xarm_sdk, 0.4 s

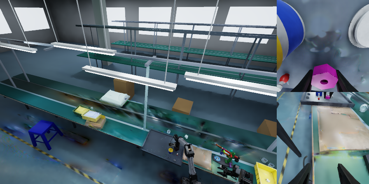R 223 -105 75, 27 83 -49, 96 -24 14, 53. L 386 410 36, 3 0 -100, 100 4 3, 43. Camera -861 589 1754, 80 25 -54, 30 -95 0
right.set_servo_cartesian([223.3, -104.9, 75.1, 164.0, -59.2, 90.1])
right.set_gripper_position(491)
left.set_servo_cartesian([386.0, 410.1, 36.0, 178.4, 0.0, 92.6])
left.set_gripper_position(396)

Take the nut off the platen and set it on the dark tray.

right.set_gripper_position(499)
left.set_servo_cartesian([387.8, 411.5, 31.9, 178.0, -0.9, 92.3])
left.set_gripper_position(0)
